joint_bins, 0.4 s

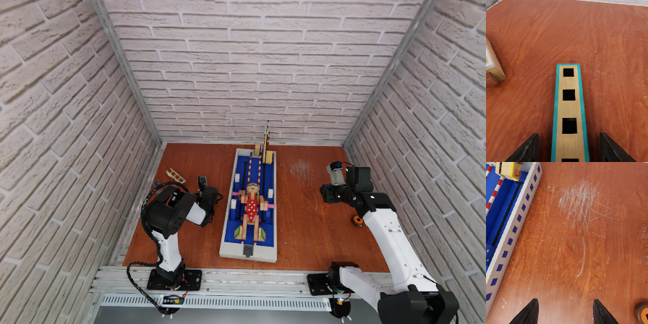R joints -3 61 57 -46 -6 -7, 296 -286 212, 63 11 -77, 17 -99 -1, 47. L joints -22 108 30 42 -32 -22, 389 245 17, 83 24 -51, 28 -96 0, 57. Camera -118 50 890, 63 1 -78, 2 -100 1

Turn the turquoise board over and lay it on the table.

128 128 128 128 128 128 134 128 128 128 127 128 128 40
